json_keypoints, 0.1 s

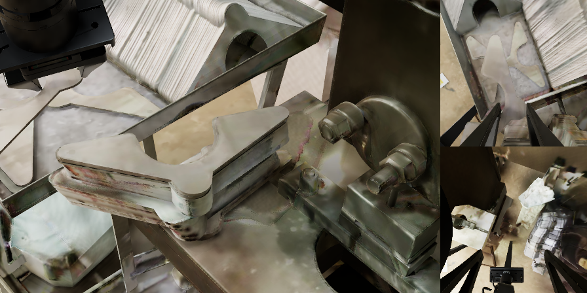R 279 -352 303, 47 1 -88, 1 -100 -1, 93. L 304 304 99, 32 28 -91, 76 -64 7, 40. Camera -26 -47 460, 62 34 -70, 49 -87 0
{"right": {"points": [222.5, -353.2, 408.3, 278.8, -295.1, 303.2, 280.1, -408.3, 302.2]}, "left": {"points": [265.5, 271.0, 208.2, 326.8, 285.0, 101.6, 280.9, 323.7, 97.3]}}

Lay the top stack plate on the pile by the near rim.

{"right": {"points": [222.4, -353.1, 408.4, 278.8, -294.9, 303.3, 280.1, -408.1, 302.4]}, "left": {"points": [281.7, 296.6, 207.6, 331.3, 329.8, 100.6, 287.0, 351.0, 97.9]}}
